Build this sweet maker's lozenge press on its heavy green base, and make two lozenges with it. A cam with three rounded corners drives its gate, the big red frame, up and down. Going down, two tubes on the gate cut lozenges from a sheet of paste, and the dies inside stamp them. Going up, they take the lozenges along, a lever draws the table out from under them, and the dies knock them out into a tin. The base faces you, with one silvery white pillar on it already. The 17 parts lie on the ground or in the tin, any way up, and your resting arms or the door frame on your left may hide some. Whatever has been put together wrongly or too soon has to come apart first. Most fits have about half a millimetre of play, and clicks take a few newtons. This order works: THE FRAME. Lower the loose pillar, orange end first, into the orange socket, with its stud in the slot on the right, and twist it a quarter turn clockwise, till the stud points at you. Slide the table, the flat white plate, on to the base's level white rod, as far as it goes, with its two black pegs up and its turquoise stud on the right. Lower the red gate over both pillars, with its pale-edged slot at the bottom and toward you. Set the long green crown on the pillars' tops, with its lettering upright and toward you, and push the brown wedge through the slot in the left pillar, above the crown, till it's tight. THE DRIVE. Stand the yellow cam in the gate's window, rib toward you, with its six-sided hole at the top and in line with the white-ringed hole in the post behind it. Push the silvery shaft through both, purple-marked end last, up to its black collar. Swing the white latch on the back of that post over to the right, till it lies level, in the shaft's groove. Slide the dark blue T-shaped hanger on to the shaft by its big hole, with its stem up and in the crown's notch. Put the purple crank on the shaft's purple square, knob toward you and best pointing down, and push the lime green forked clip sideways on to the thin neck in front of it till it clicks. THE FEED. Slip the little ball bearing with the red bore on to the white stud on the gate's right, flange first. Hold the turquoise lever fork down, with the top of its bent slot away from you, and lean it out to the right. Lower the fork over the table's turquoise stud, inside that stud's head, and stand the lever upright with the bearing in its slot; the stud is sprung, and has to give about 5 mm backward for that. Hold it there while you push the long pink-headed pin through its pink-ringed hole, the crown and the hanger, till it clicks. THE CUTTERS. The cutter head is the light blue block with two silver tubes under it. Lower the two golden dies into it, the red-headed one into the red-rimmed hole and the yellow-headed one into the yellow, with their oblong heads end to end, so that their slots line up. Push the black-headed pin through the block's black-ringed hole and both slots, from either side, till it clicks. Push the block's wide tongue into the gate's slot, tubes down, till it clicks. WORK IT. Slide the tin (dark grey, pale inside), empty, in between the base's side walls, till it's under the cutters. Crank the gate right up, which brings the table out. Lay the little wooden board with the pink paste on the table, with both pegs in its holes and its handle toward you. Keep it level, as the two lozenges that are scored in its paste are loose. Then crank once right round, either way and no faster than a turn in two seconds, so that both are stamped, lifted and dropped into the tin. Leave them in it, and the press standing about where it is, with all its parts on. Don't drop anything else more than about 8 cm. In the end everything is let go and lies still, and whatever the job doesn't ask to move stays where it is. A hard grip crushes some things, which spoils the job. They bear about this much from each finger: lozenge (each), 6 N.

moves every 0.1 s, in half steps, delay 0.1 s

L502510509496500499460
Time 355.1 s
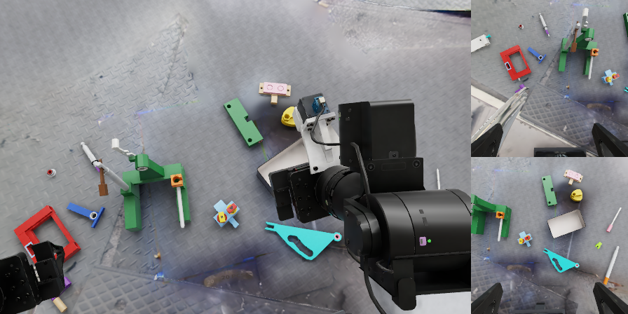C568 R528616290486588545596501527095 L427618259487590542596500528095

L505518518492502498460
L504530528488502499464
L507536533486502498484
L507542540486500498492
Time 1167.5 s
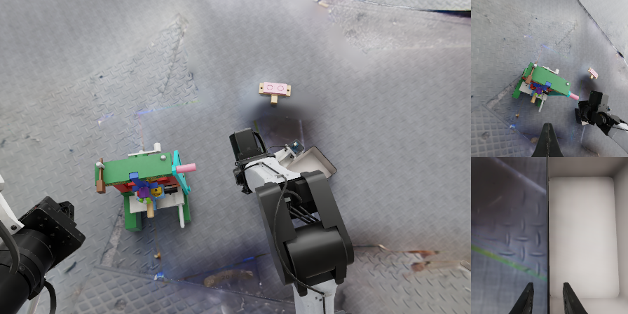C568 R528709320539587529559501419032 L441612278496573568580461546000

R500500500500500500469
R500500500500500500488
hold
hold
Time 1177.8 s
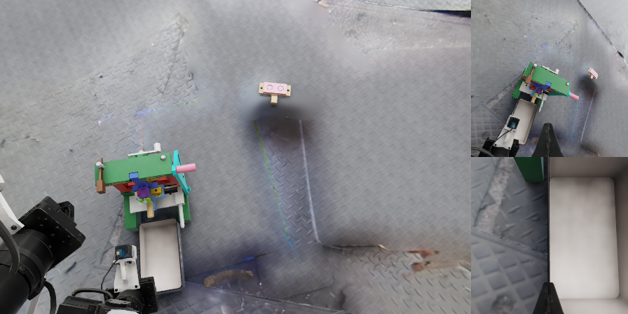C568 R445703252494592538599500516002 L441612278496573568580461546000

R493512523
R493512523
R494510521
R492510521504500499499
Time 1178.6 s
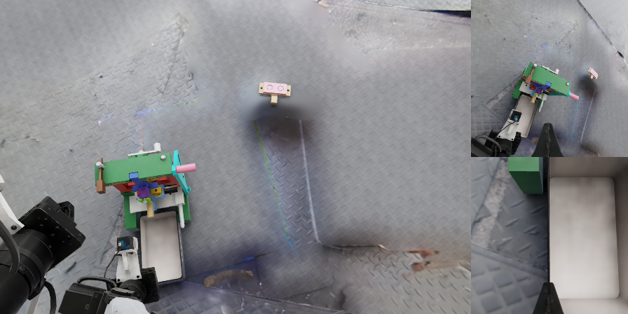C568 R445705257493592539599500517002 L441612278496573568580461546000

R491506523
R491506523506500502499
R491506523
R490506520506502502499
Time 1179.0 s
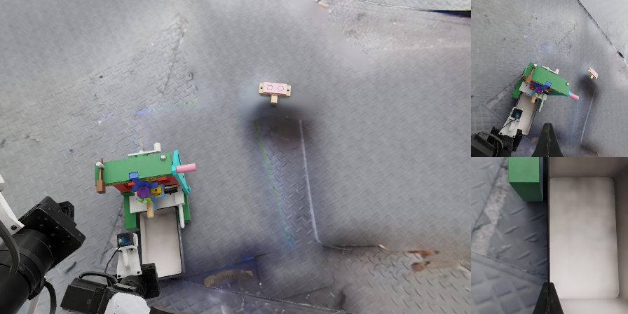C568 R445706260493591541599500517002 L441612278496573568580461546000

R491504516
R492502512
R493502509
R493500509
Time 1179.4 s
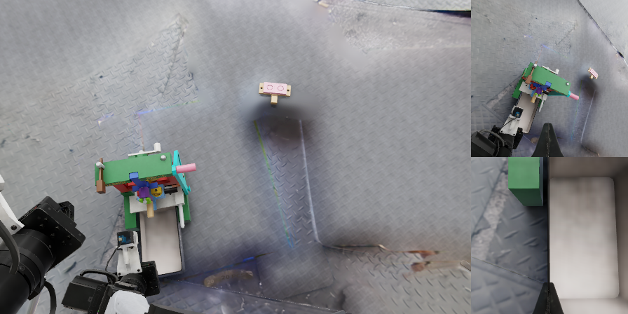C568 R444707261493590542599500517002 L441612278496573568580461546000

R493502509
R493502509
R494500507
R495500505
R496498501
R496498499
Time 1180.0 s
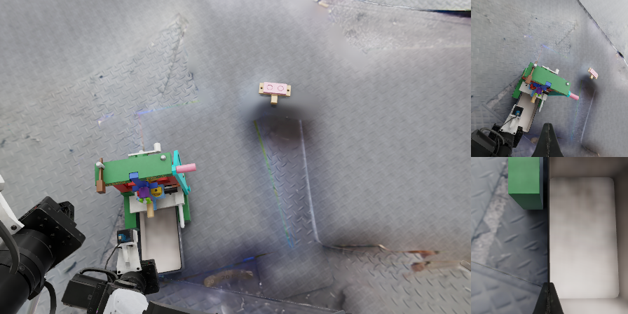C568 R444707262493590543599500516002 L441612278496573568580461546000

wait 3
R495502509502500501499
R494504521506500502499
R493508540508500500499
R491508552510498501499
R490506557508498500499
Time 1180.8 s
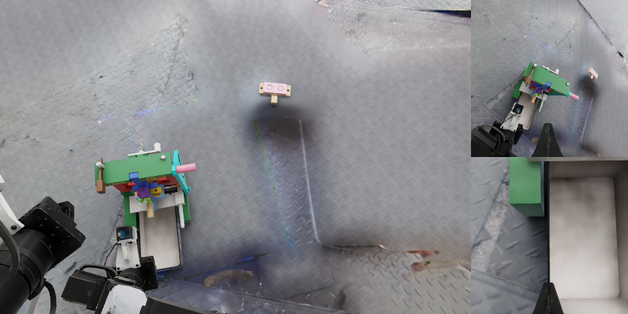C568 R443708266493589545599500515002 L441612278496573568580461546000

R491504554506498502499
R491502537
R493500531
R496500530
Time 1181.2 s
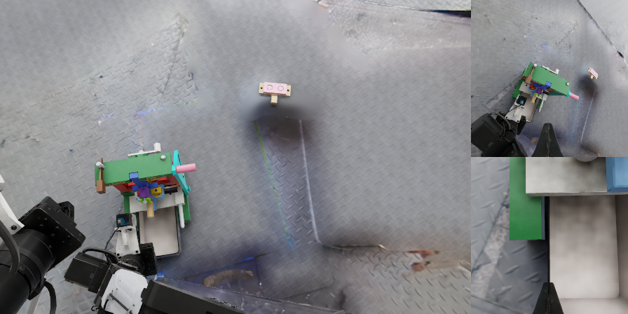C568 R441708273492588547599501515002 L441612278496573568580461546000

R496500528
R497500524
R497500518
R497500518
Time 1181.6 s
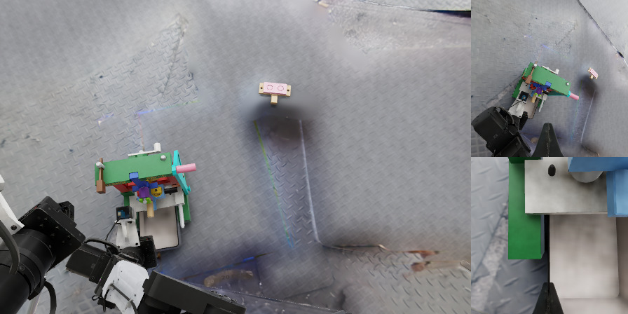C568 R441708277492588547599501515002 L441612278496573568580461546000

R497500518
R496500520
R498500516
R497500510
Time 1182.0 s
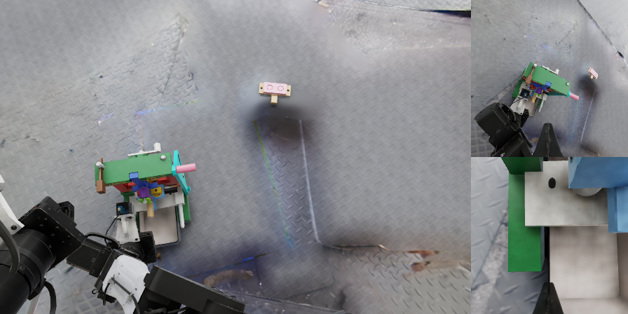C568 R441708279492588547599501515002 L441612278496573568580461546000

R498500506
hold
hold
R498500506
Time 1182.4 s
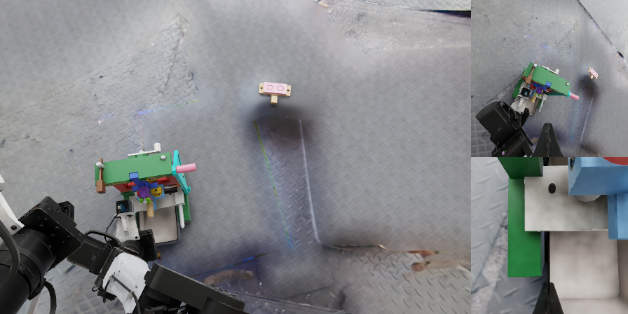C568 R440709280492588547599501515002 L441612278496573568580461546000

R498500508
R497500510
R497500510
R496500507
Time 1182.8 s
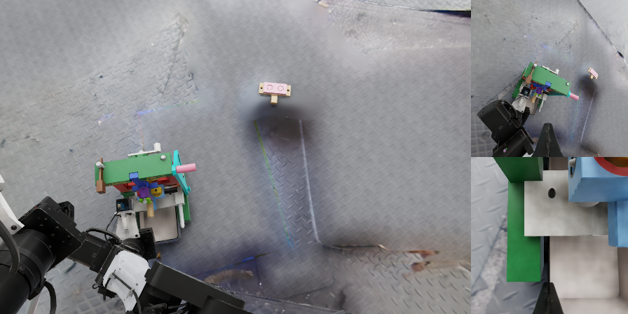C568 R440709281492588547599500516002 L441612278496573568580461546000

R497500503
hold
hold
R498500499500500500525
R498500499500500500525
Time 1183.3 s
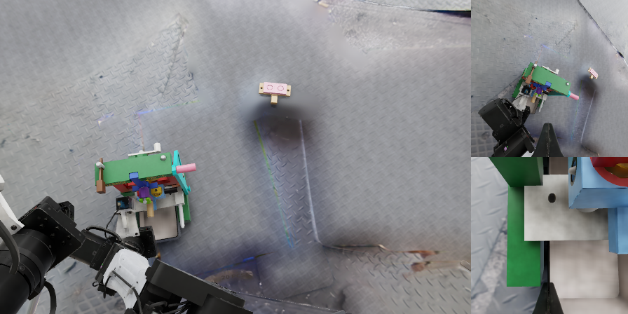C568 R440709282492588548599500516005 L441612278496573568580461546000

R498500499500500500518
hold
R503504497
R503504497
R503502497
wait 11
R504488495501500498507
R503474490500500500507
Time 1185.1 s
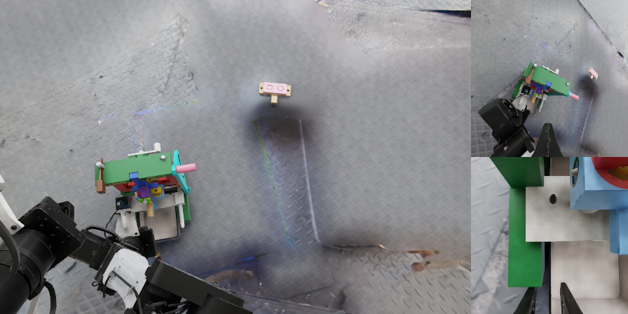C568 R440709282492588548599500516028 L441612278496573568580461546000

R504464480
R503452474
R501440461
R501436452502500507500
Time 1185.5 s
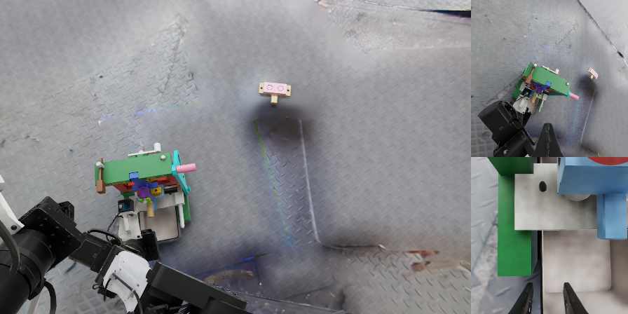C568 R443708279495589546599498516033 L441612278496573568580461546000

R506438471518502509500
R512440493533504509500
R515442513544504513500
R509436526551504517500
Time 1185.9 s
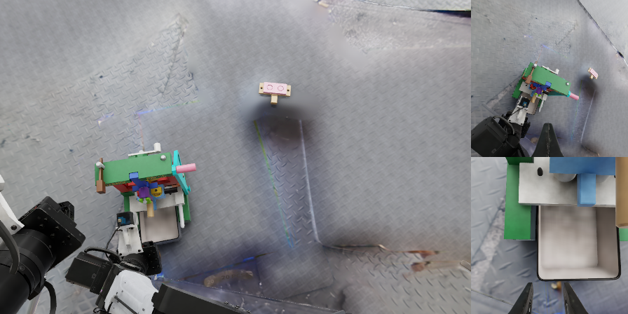C568 R446703273494586551598496518033 L441612278496573568580461546000

R501428532556504522500
R495420534558504523500
R493418533560502523500
R493416531560502523500
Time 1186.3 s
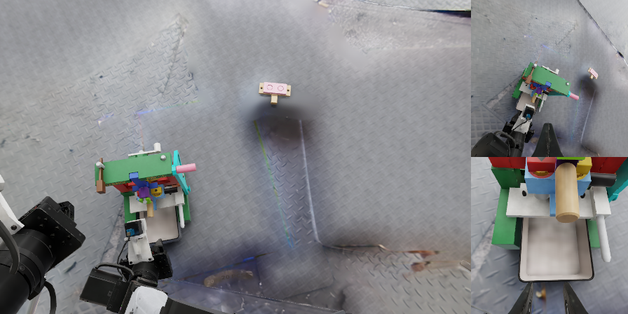C568 R451699275492572568598495517033 L441612278496573568580461546000

R493420538550502521500
R488424540540502520500
R485428539530502519500
R484436535522502517500
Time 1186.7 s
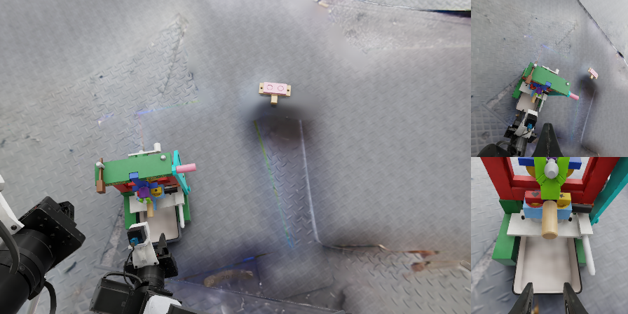C568 R453695278489558581598495517033 L441612278496573568580461546000

R488446534516502515500
R492452535511502512500
R493456531509502511500
R492456529507502510500
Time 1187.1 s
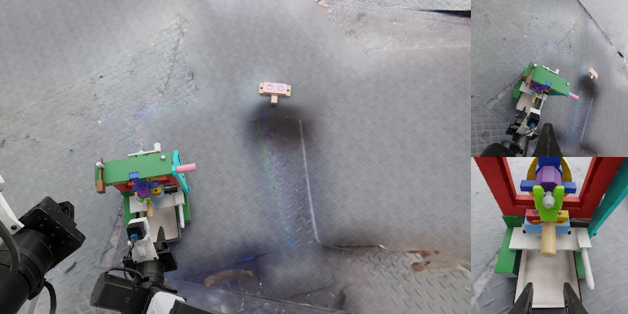C568 R453692282488553584598496517033 L441612278496573568580461546000

R489458524507500510500
R488462520507500510500
R485464515507500512500
R485466510505500512500
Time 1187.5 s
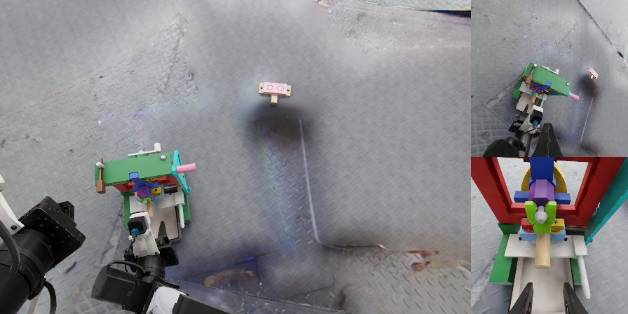C568 R453691284488552584599496516033 L441612278496573568580461546000

R487466509505500512500
R487466509505500512500
R487468509505500512500
R488472507504500509500
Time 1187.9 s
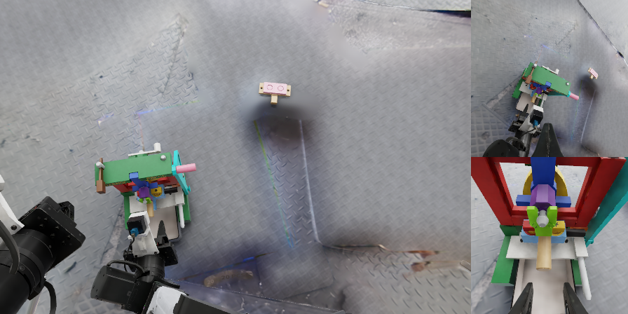C568 R453690284487552585599497516033 L441612278496573568580461546000

R492482506502500507500
R495492503
R498496501
hold
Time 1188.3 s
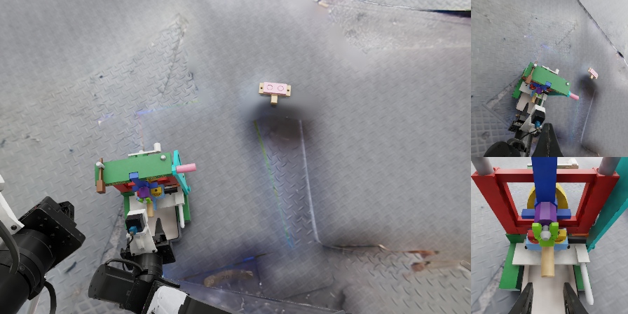C568 R452687285486550585599500516033 L441612278496573568580461546000

hold
R497500512
R496502520
R495504524
R490506522
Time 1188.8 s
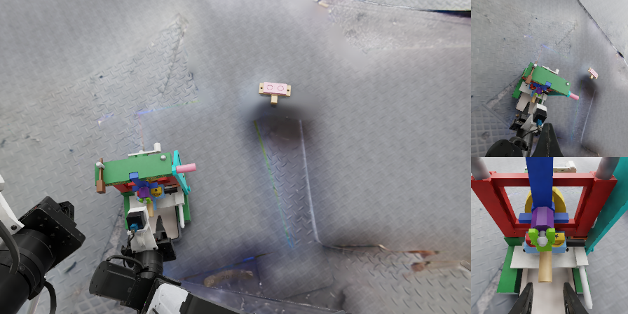C568 R453686287486550586599500515033 L441612278496573568580461546000

R487508517
R486512513
R488518513
R490522514
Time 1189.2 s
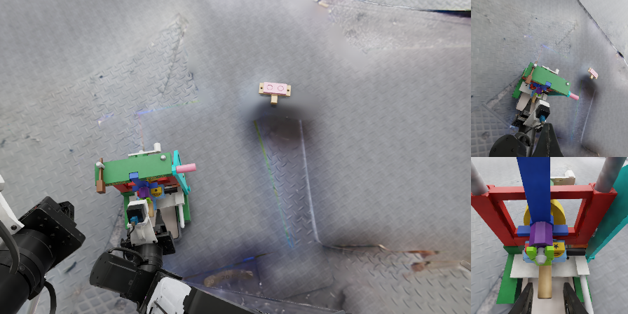C568 R452685290486549586599502515033 L441612278496573568580461546000

R490524512
R494524507
R493522502
R494522500
